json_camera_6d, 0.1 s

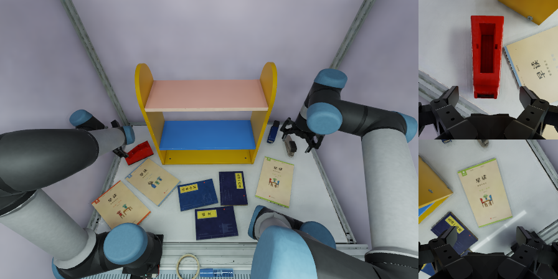R 339 20 737, 0 66 75, 76 49 -42, 85. L -450 56 989, 24 50 83, 53 65 -54, 85. Camera 898, -1 -64 -77
{"right": {"position": [0.339, 0.020, 0.737], "rotation": [0.646, -0.574, 0.503, 0.764, 0.487, -0.424], "gripper": 0.085}, "left": {"position": [-0.450, 0.056, 0.989], "rotation": [0.812, -0.573, 0.112, 0.533, 0.649, -0.543], "gripper": 0.085}}

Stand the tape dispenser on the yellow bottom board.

{"right": {"position": [0.339, 0.020, 0.737], "rotation": [0.646, -0.574, 0.504, 0.764, 0.487, -0.425], "gripper": 0.085}, "left": {"position": [-0.448, 0.062, 0.997], "rotation": [0.813, -0.572, 0.111, 0.532, 0.651, -0.542], "gripper": 0.085}}
